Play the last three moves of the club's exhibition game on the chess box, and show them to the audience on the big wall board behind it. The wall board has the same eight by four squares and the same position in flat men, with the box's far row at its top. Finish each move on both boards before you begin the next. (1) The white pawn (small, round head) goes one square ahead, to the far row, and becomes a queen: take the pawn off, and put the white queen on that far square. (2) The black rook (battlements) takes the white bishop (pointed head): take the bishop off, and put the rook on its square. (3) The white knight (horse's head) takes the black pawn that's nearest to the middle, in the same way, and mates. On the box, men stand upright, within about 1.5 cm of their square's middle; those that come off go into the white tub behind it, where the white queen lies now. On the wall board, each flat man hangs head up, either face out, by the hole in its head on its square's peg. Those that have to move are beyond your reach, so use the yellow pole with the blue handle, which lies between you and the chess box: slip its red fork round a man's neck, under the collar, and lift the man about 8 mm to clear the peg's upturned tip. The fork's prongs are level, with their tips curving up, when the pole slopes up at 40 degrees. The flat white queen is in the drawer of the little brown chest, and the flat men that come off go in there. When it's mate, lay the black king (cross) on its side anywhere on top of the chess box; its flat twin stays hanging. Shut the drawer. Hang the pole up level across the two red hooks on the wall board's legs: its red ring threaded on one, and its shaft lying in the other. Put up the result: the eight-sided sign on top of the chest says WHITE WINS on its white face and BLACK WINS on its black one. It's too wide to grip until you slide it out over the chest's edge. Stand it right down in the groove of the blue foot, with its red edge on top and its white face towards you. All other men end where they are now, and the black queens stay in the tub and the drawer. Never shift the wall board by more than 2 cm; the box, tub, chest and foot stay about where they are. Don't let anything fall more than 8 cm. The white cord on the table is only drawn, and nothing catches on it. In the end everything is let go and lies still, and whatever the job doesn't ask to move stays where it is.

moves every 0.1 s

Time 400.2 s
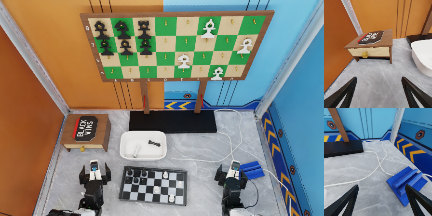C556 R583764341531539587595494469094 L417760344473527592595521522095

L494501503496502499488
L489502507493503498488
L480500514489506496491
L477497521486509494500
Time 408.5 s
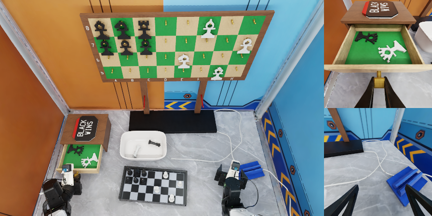C556 R583764341531539587595494469094 L397765333501559581600499500021

hold
hold
L500499500501499500520
L500499500501499500520
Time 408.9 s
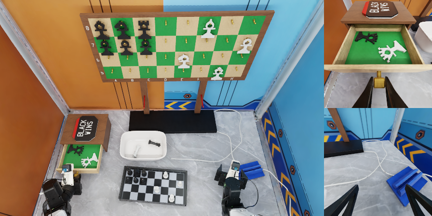C556 R583764341531539587595494469094 L397765333501559581600499500033

L500499500501500500515
hold
hold
hold
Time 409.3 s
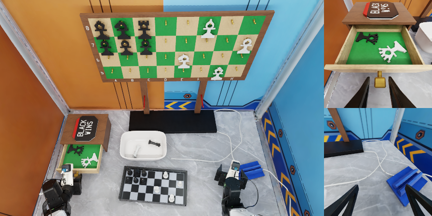C556 R583764341531539587595494469094 L396765333500559581600499500040

L500486497501500501500
L499472494503500501500
L512463489502504502500
L526463486500508502500
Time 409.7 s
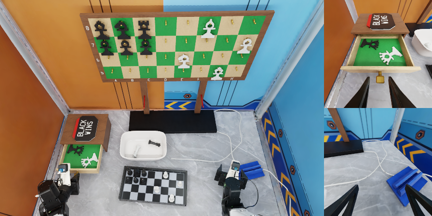C556 R583764341531539587595494469094 L397755331499554584600502500040

L541482487496513501500
L550499490493515501500
L549511493491515501500
L547510495492514502500
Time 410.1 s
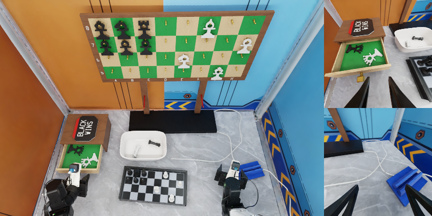C556 R583764341531539587595494469094 L412751329513557581598502483040

L542505497494513503500
L542500499496512504500
L527498500498508503500
L527498501498508503500
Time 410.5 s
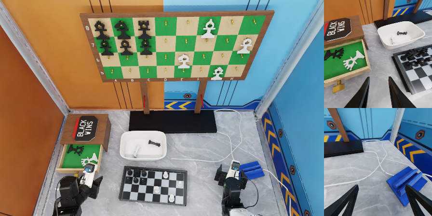C556 R583764341531539587595494469094 L426752328524560576595503468040

L530499501497508503500
L540499502497511504500
L530501502497508503500
L527502502497507503500
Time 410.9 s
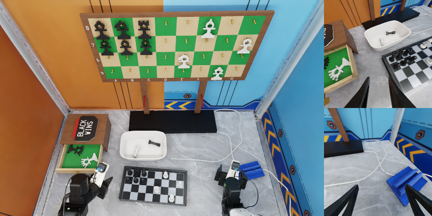C556 R583764341531539587595494469094 L438751328532562571589505455040

L530501502497507503500
L540499503498510503500
L530500503498507502500
L528500503498507502500
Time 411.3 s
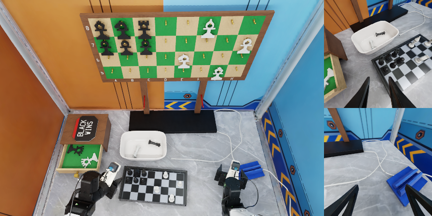C556 R583764341531539587595494469094 L450750327540564566583506444040

L531500503498508503500
L533499503499509503500
L535499503499510503500
L534500503499509503500
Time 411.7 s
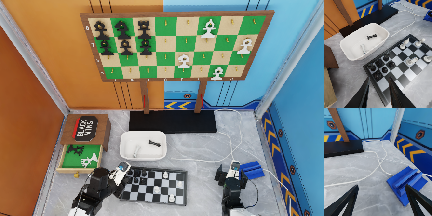C556 R583764341531539587595494469094 L460750327546566560576506435040

L539500503499511504500
L543500502499512504500
L543500502499513505500
L543501501500514504500
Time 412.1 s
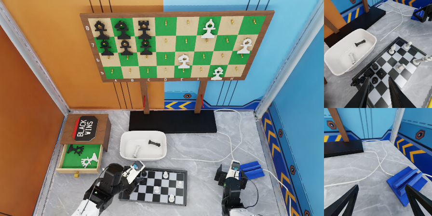C556 R583764341531539587595494469094 L475748327553567551565506424040

L543501500500514504500
L544502498499515504500
L535502498499512503500
L536502498499513503500
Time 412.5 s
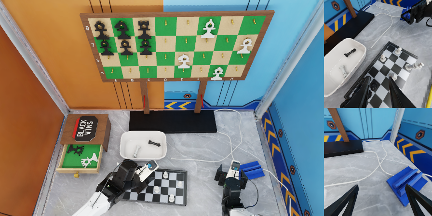C556 R583764341531539587595494469094 L487747328558569544554508416040

L538504496499514504500
L546503496499516504500
L535505495499513504500
L533505495499513504500
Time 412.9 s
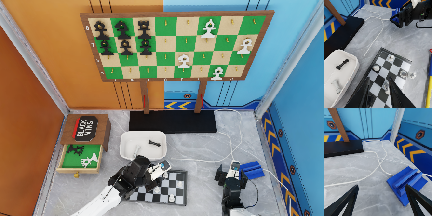C556 R583764341531539587595494469094 L499746328562570536542509410040

L535506495499514504500
L545505496499516505500
L535507494498513504500
L532508493498513504500
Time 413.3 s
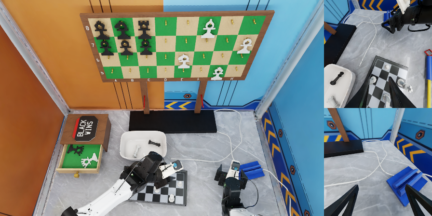C556 R583764341531539587595494469094 L511745328564571528530510405040

L529510493498513505500
L533509494498513505500
L531511492498513505500
L519512491497509504500
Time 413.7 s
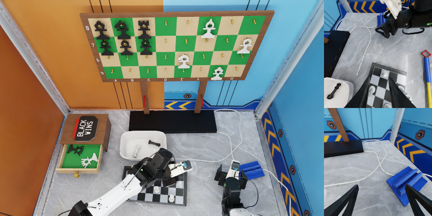C556 R583764341531539587595494469094 L520745328566572522520511403040

L510517492497506504500
L506521494496504505500
L507523495496504505500
L508523495496504504500
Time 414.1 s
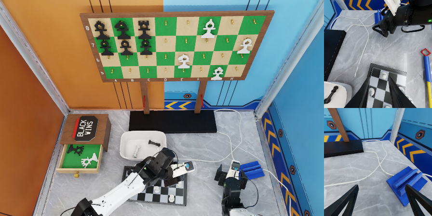C556 R583764341531539587595494469094 L521748328564575518517510402040

L507521494496504504500
L507516494497503503500
L504514494498503503500
L501515493498502503500
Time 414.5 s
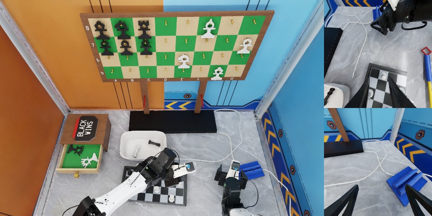C556 R583764341531539587595494469094 L522750327563576517516508402040

L499516493497502503500
L499515493497502503500
L499515493497502503500
L500515493497502503500
L500515493497501503500
L500515493497501503500
L500515493497501503500
L500515493497501503500
L500515493497501503500
L500515494497501503500
L499513495498501502500
L499509497
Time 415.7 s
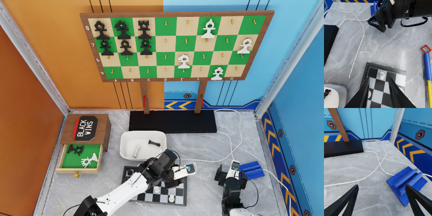C556 R583764341531539587595494469094 L522753326561578514514507401040

L499505499
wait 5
L502499501
L502499501
hold
hold
L502508500499500501500
L502516499497500503500
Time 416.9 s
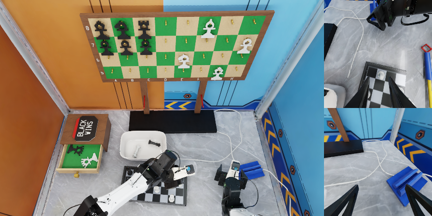C556 R583764341531539587595494469094 L522755325561578514514506401040

L502523498496500504500
L502523497495500504500
L501514498497500503500
L501510499498500502500
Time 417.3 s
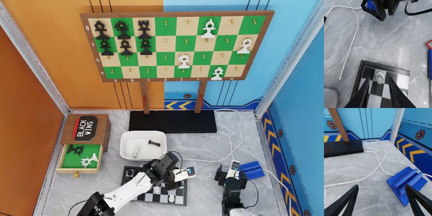C556 R583764341531539587595494469094 L522762325557581510514503401040

L501508499498500502500
L501509499
L501507499
L501505499499500501500
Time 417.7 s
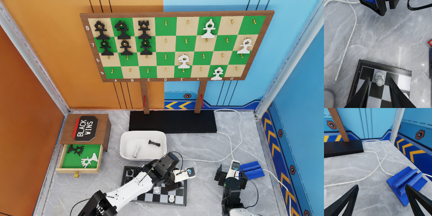C556 R583764341531539587595494469094 L521765325556582509514501401040

L501506499498500502500
L500508499
L500510499498500502500
L501504500
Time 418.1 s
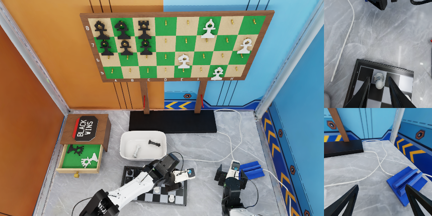C556 R583764341531539587595494469094 L521768324555583507514500401040

hold
hold
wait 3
L501498500
L501498500
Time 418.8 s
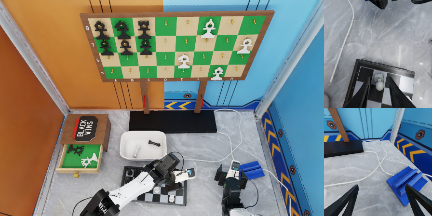C556 R583764341531539587595494469094 L522768324554584507514500401040

hold
hold
L500499500500500500495
L500499500500500500495
L499499500500500500494
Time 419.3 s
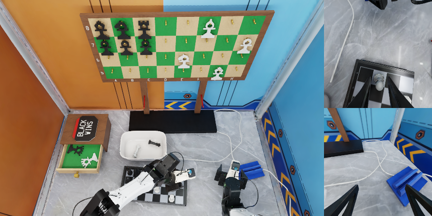C556 R583764341531539587595494469094 L522768324555584507514500401035

L500499500499500500494
L500499499499500500494
L499499499499500500494
L499500499500500501494
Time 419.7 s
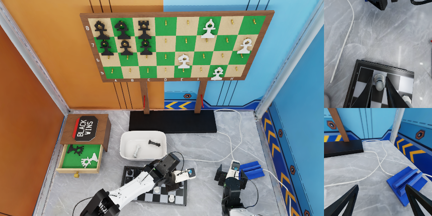C556 R583764341531539587595494469094 L522768324555583507513500401027

L499500499500500501494
L499500500500500501494
L499500500500499500494
L499499500500499500494
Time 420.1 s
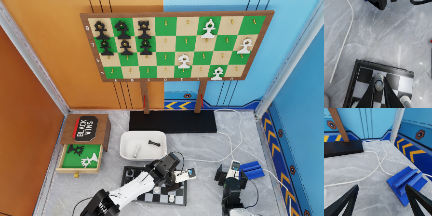C556 R583764341531539587595494469094 L522768324554584507513500401018

L499500500500499500494
L499500500500500500494
L499500500500500500494
L499500500500500500495
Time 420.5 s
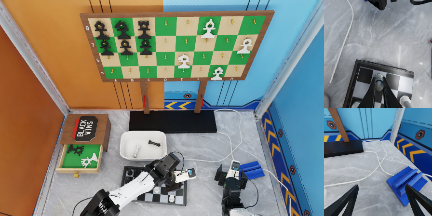C556 R583764341531539587595494469094 L522768324554584507513500401015

L499500500500499500495
L499500500500499500507
hold
L497491498501500499500
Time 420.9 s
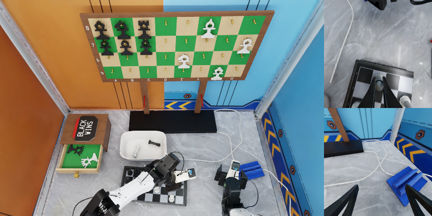C556 R583764341531539587595494469094 L522768324554584507513500401015

L495482497502500498500
L496463501506499495500
L497444507509499491500
L489447519509500492500
L479461529508500494500
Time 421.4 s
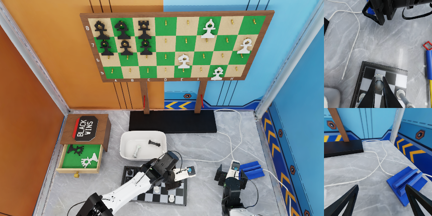C556 R583764341531539587595494469094 L522758326559580511513504401015

L474477533506501497500
L469488534504502499500
L471490532503504500500
L472493532503505500500
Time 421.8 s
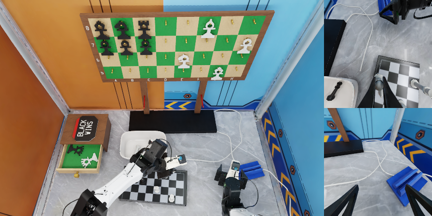C556 R583764341531539587595494469094 L513753339561578516515509401015

L480500521501504501500
L478504519500504502500
L477504521500505501500
L473501529501505501500
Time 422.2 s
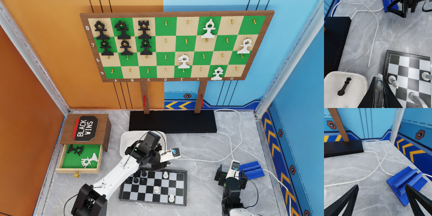C556 R583764341531539587595494469094 L506754347560579515512510401016

L477500523501503500500
L476501522501503501500
L476502521500505501500
L475501527501505501500
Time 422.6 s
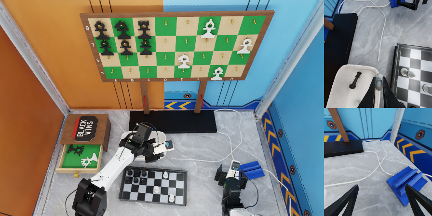C556 R583764341531539587595494469094 L499754356560579516511512401016

L479502520500504501500
L474504519499503501500
L475504520499504501500
L473503526499505501500
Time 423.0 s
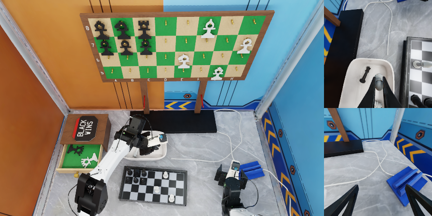C556 R583764341531539587595494469094 L492755366559579517509514401016

L474516521497504502500
L475529514493503503500
L484539500490503503500
L492538494489503502500
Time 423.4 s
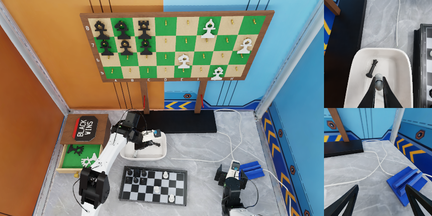C556 R583764341531539587595494469094 L485763373557581513508510401016

L496528491491503501500
L498519493494502500500
L500513495496502500500
L500512496496501500500
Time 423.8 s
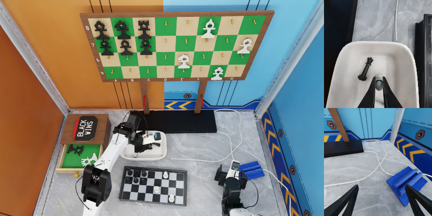C556 R583764341531539587595494469094 L484770371555583508507505400016

L499513496496501500500
L498513496495501500500
L498511496496501500500
L498510496496501499500
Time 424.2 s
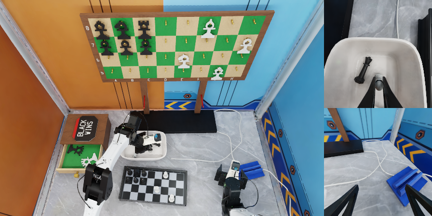C556 R583764341531539587595494469094 L484774371554584506507502400016

L498509495496501499500
L500508494496501499500
L502506494497502499500
L501504494497501499500
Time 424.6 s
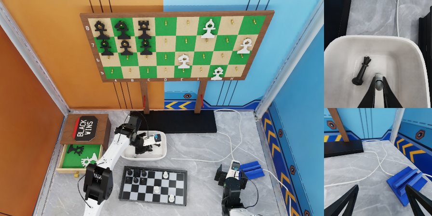C556 R583764341531539587595494469094 L484775371554584504507501400016

L500503495
L500503495
L500503495
L500503495
L500502495
L500503495
L500503495
L500503495
L499503495
L499503495
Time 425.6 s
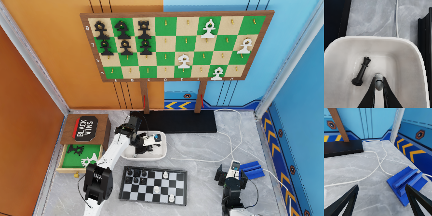C556 R583764341531539587595494469094 L485775371555583504506501400016

L499503495
L499503496
L499504496498501500529
L499503496498501500529
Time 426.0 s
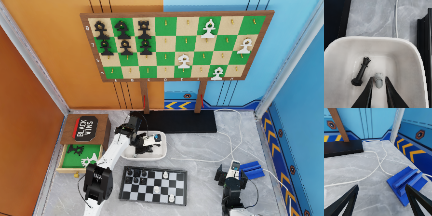C556 R583764341531539587595494469094 L485775370555583504506500400035

L499503497499501500517
L498504497
L499503497
L498504497
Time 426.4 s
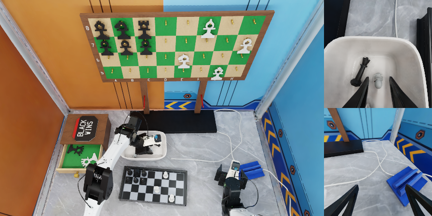C556 R583764341531539587595494469094 L485775370555583503506500400044

L499492498501500500500
L499482499504500499500
L499467500507500498500
L500450504511500497500
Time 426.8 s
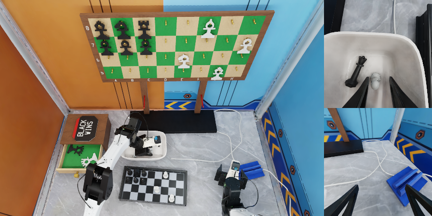C556 R583764341531539587595494469094 L484776368555584502506499400044

L499436510513496498500
L495434512513491500500
L490451510507484503496
L486469508501479505500
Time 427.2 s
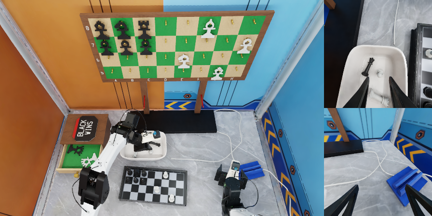C556 R583764341531539587595494469094 L484762371555582512512506401042

L485484506497475506500
L485490504494473507500
L484489505495472507500
L483484506497471507500
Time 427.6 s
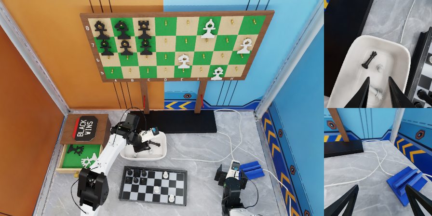C556 R583764341531539587595494469094 L481764371547587516534499406040

L482482505498472506500
L482481506499473506500
L484480507501475505495
L486481506501477505495
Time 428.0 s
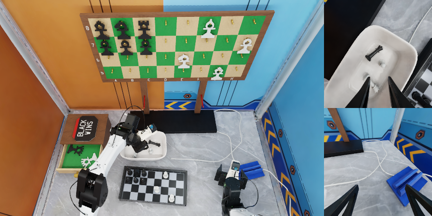C556 R583764341531539587595494469094 L477764371538590520554496416037

L485482505501476504500
L483482506502474504500
L481481506502471505500
L481480508503470505500
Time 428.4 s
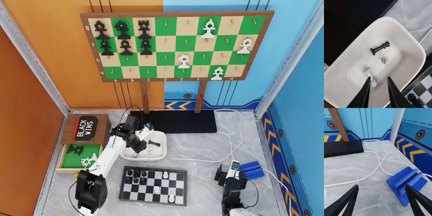C556 R583764341531539587595494469094 L473764371529593523572495430036

L481479509504469504500
L481480508505469504500
L479481505504469505495
L479482505504469505495
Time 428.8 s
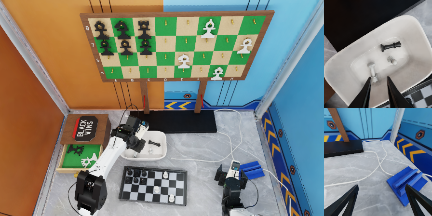C556 R583764341531539587595494469094 L469765371518595527587497452033

L483488504503476505495
L486494502502483504500
L489497501502489504500
L490500501501493504500
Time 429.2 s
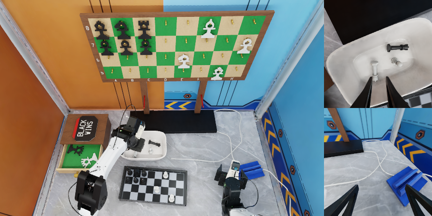C556 R583764341531539587595494469094 L467766371513595528593497464029

L492500502501494504500
L493500502502496504500
L494495505503496503500
L496491508504497501500
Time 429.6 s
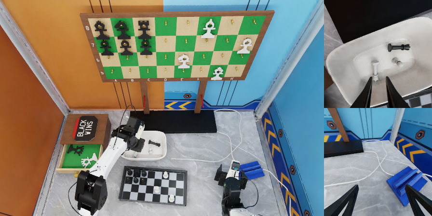C556 R583764341531539587595494469094 L467766371513595527594497466029

L496491508504497501500
L496491508504497501500
L495491508504497502500
L495491508504497502500
L495491508504497502500
L495492507503497502500
L495493507503497502500
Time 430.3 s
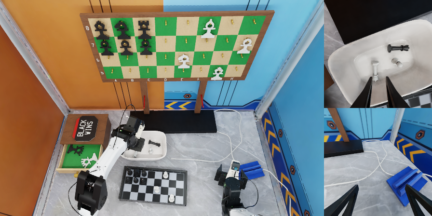C556 R583764341531539587595494469094 L467765372513595529594497466029

L495494506503497502500
L495497504502497502500
L495498504502497502500
L494498504502497502500
